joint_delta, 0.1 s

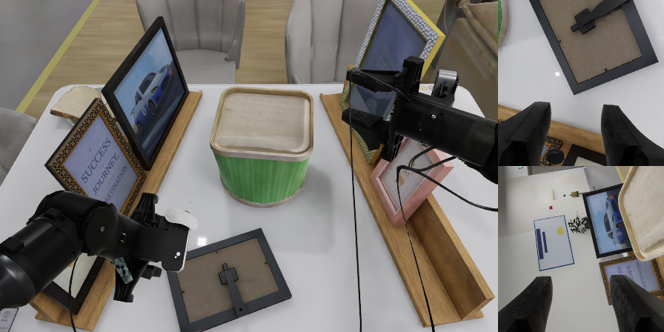R joints -3 92 -78 91 49 1, 455 -150 353, 69 71 -13, -20 1 -98, 48. L joints -22 82 -61 -4 51 81, 300 160 163, 32 -17 -93, -92 17 -35, 40. Camera 3 6 706, 67 1 -75, 0 -100 -1

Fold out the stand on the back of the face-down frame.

R500500500500500500501 L415534476592508487499
